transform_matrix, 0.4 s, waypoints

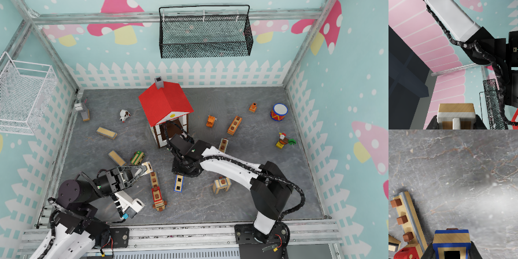R 226 2 93, 9 27 -96, -13 -95 -28, 31. L 141 98 355, 30 -93 23, 41 -9 -91, 30. Camera -105 -27 986, 51 -3 -86, -3 -100 2
right matrix: 0.988 -0.126 0.094 0.226 -0.147 -0.952 0.268 0.002 0.055 -0.278 -0.959 0.093; gripper: 0.031
left matrix: -0.860 0.414 0.299 0.141 -0.365 -0.089 -0.927 0.098 -0.357 -0.906 0.228 0.355; gripper: 0.030

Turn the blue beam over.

right matrix: 0.990 -0.139 0.022 0.212 -0.138 -0.990 -0.014 -0.020 0.024 0.010 -1.000 0.065; gripper: 0.000
left matrix: -0.856 0.426 0.293 0.139 -0.365 -0.095 -0.926 0.101 -0.366 -0.900 0.237 0.358; gripper: 0.000
